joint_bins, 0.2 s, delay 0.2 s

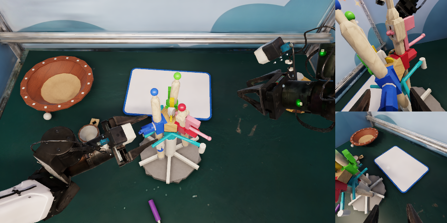R joints 3 75 67 -33 -38 -22, 353 -183 258, 56 64 -53, 71 -70 -10, 37. L joints -27 79 22 57 36 22, 278 51 205, 45 -89 0, -83 -42 -37, 58. Camera 4 10 703, 54 -1 -84, -1 -100 1

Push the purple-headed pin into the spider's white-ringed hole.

136 112 121 113 133 140 98 137 117 122 120 137 128 153
